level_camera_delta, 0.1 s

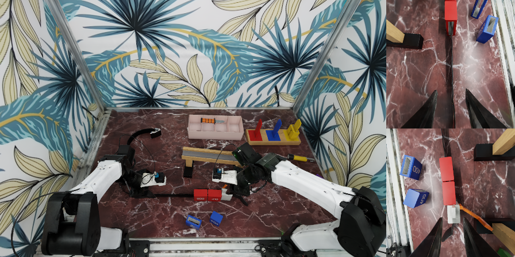R 150 761 318, -41 91 4, 11 1 99, 34. L -152 790 320, 56 83 -1, -2 0 -100, 49. Camera 865, 1 77 63, 100 -1 0

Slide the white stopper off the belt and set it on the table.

R496516502500499499501 L499512500500500492501
